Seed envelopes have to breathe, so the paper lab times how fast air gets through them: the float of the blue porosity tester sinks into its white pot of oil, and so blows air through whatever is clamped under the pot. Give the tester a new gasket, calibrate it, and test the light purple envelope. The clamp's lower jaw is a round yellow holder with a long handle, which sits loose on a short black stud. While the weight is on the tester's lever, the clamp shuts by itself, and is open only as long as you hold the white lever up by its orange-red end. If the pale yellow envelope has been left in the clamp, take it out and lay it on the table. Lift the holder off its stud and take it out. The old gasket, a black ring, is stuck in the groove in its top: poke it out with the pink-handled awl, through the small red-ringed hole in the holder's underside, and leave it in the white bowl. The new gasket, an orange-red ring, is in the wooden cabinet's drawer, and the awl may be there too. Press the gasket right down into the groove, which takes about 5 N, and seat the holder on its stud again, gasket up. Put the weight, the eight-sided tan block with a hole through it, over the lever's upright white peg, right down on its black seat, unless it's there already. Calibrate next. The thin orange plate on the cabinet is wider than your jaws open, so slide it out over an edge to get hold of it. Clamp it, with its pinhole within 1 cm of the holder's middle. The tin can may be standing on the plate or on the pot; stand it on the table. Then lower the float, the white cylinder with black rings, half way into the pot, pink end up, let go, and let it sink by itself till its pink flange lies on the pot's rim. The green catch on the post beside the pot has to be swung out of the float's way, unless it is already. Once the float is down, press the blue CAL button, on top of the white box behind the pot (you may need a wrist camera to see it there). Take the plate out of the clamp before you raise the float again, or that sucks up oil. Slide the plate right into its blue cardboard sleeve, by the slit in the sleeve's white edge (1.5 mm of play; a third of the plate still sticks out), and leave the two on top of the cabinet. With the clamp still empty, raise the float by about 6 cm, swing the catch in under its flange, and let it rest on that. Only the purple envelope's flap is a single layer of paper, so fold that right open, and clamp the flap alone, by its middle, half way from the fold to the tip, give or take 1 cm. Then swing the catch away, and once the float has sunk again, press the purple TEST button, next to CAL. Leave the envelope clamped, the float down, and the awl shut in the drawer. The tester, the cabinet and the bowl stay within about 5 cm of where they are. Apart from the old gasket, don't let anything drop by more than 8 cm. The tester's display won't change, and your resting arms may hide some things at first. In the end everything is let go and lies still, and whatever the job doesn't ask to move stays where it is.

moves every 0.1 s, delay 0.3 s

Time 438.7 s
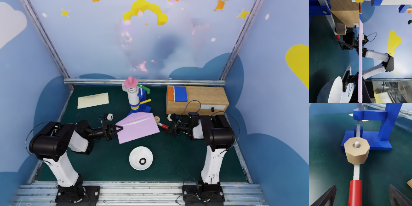C551 R523708377415534541543497590082 L463681353597500524500400499002

R497509491495497501500
R497508491495497501500
R497508492495497501500
R497508492495497501500
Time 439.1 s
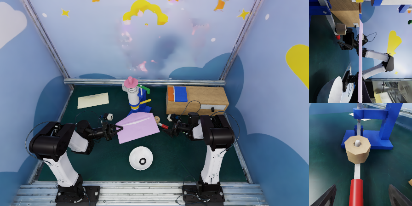C551 R523708376415534541543498590082 L463681353597500524500400499002

R497507492495497501500
R498507494496497501500
R498505496497498501500
R499502498
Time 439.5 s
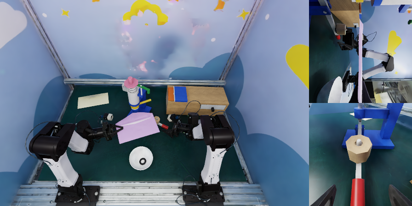C551 R522709376415534540542499591082 L463681353597500524500400499002

hold
R500498502
R500498502
R500498502
